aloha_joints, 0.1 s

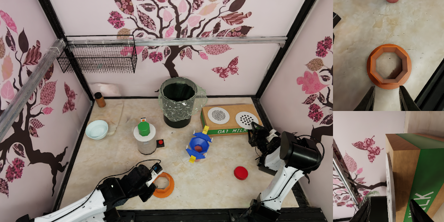R joints -27 117 29 81 -35 87, 418 -405 105, 98 16 -8, -8 0 -100, 54. L joints -55 43 24 -35 -2 -4, 134 126 95, 38 -46 -80, -77 -64 0, 36. Camera -132 62 905, 65 0 -76, -2 -100 -1
[-0.968, 0.743, 0.422, -0.604, -0.042, -0.068, 0.40, -0.473, 2.038, 0.505, 1.418, -0.618, 1.518, 0.59]

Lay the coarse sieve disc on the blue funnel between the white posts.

[-0.968, 0.743, 0.422, -0.604, -0.042, -0.068, 0.40, -0.473, 2.021, 0.504, 1.401, -0.619, 1.518, 0.15]
